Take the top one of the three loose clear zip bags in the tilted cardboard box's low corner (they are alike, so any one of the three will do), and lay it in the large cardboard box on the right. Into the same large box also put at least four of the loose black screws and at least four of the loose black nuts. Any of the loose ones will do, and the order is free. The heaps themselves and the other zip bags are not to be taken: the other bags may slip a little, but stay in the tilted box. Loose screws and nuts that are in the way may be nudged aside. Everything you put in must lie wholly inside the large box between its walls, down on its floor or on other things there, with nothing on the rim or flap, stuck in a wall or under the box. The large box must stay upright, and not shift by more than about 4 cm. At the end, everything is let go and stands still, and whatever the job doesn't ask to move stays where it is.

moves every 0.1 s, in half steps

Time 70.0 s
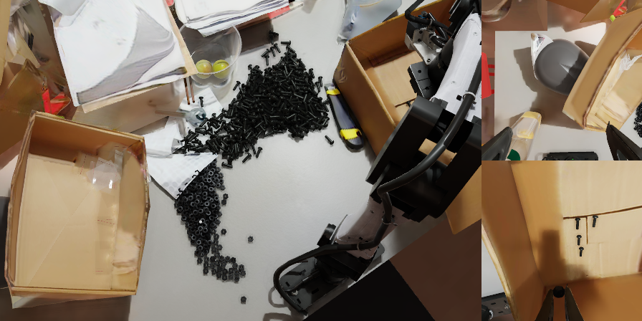C570 R585698351499600504595499530009 L401660270478590537584498554092

R553510515506492502500
R556520517507492500500
R569534516506494502500
R548522509503494502500
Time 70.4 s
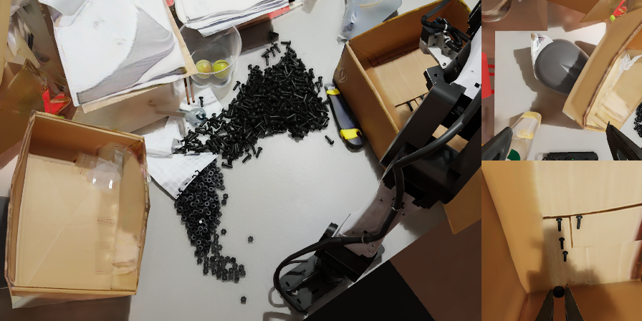C570 R593705353498600503595501531009 L401660270478590537584498554092

R538528509504494501500
R537538513507494500500
R539554507506496502500
R523548494501498506500
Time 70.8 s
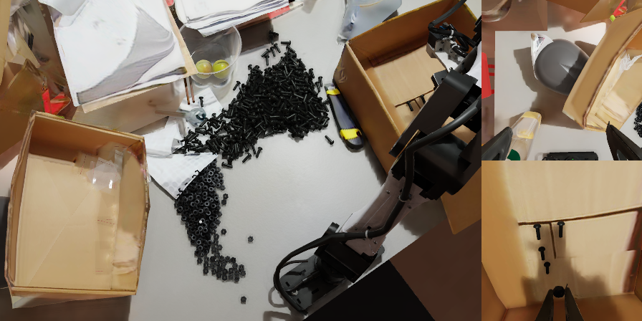C570 R599712355500600505594498533009 L401660270478590537584498554092

R511544491500498507500
R508536496
R506536495
R503534492
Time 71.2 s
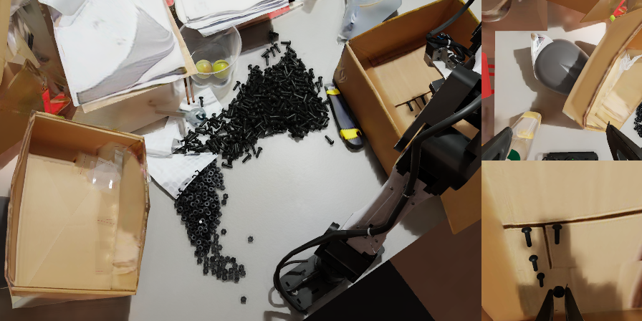C570 R601719355500600505594499533009 L401660270478590537584498554092

R502526494
R502520494
R502518494
R503518495
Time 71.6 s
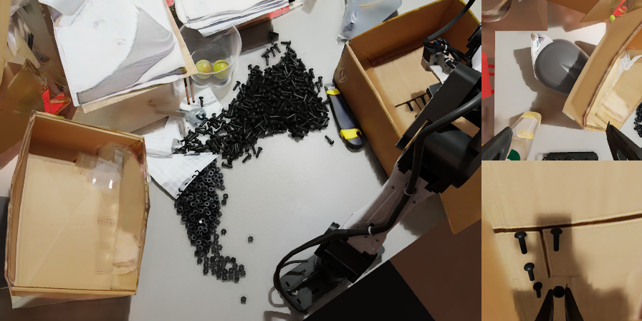C570 R601723355500600505594499533009 L401660270478590537584498554092

R505518493
R505518493
R502512494
R500506493
